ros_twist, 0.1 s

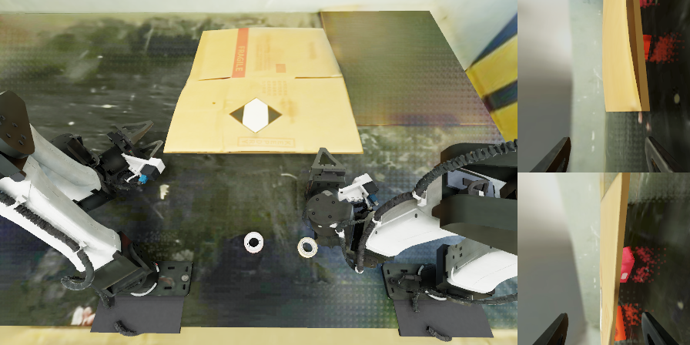R 251 -82 85, 99 -4 -10, -10 0 -99, 68. L 336 339 77, 75 -66 -8, -11 -1 -99, 68. Camera -41 54 567, 48 2 -88, 1 -100 -1

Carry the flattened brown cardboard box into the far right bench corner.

right_twist: {linear: {x: 0.074, y: -0.003, z: -0.021}, angular: {x: -0.04, y: 0.00, z: -0.09}}
right_gripper: {position: 0.064}
left_twist: {linear: {x: 0.001, y: -0.066, z: -0.005}, angular: {x: 0.00, y: 0.04, z: -0.20}}
left_gripper: {position: 0.064}
